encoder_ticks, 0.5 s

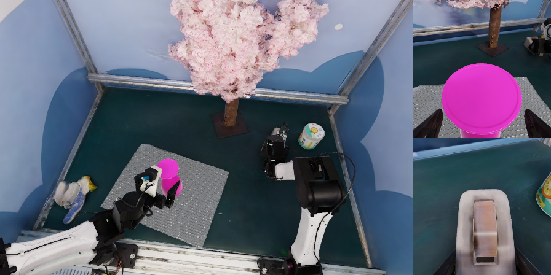R joints 11 118 52 32 23 15, 492 -281 22, 82 -24 -52, -29 -96 -1, 57. L joints -49 43 7 19 -26 -9, 233 140 137, 89 -38 -26, -38 -92 3, 95. Camera -93 -13 896, 56 3 -83, 10 -99 3
2174,3396,2637,2412,2310,2218,57,1489,2541,2128,2269,1752,1943,95

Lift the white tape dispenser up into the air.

2174,3396,2637,2412,2310,2217,17,1407,2396,2286,1777,1703,1833,95
